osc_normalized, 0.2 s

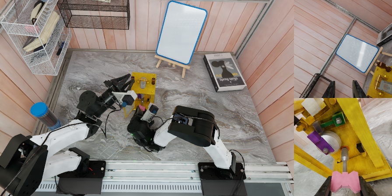R 284 55 54, 98 8 -21, -5 -84 -54, 35. L 290 99 289, 69 -69 20, -22 -47 -86, 25. Camera -151 41 839, 54 -2 -84, 1 -100 2

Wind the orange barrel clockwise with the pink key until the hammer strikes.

[0.003, 0.004, -0.002, 0.057, -0.002, 0.001, 1.00, 0.000, 0.000, 0.000, 0.000, 0.000, 0.000, 0.43]
